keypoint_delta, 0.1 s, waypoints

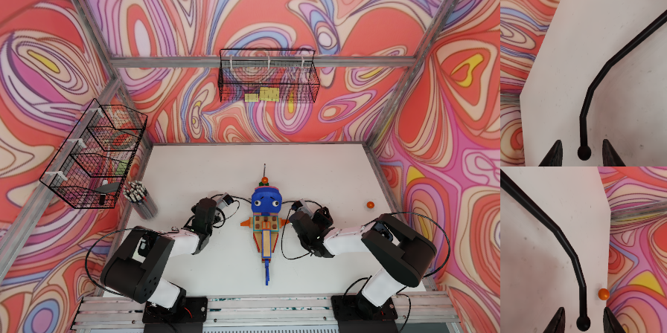R 289 824 436, 49 34 80, 40 -91 14, 32. L -166 821 475, -9 50 86, 54 75 -38, 34. Camera 891, 0 78 63, 100 0 0

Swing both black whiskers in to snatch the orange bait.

R499500501504494500500503497 L500500500498495502504503498
